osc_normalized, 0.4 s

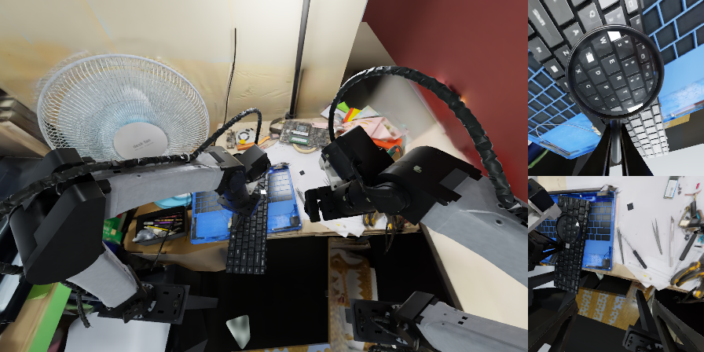R 219 -128 163, 25 21 -95, 27 -95 -14, 93. L 246 80 34, 2 -6 -100, -37 -93 5, 13. Camera 17 -15 623, 51 7 -86, 7 -100 -4

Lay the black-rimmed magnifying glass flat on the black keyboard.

[0.000, 0.000, 0.000, 0.000, 0.000, 0.000, -1.00, -0.057, -0.001, -0.008, 0.005, -0.001, 0.048, 1.00]
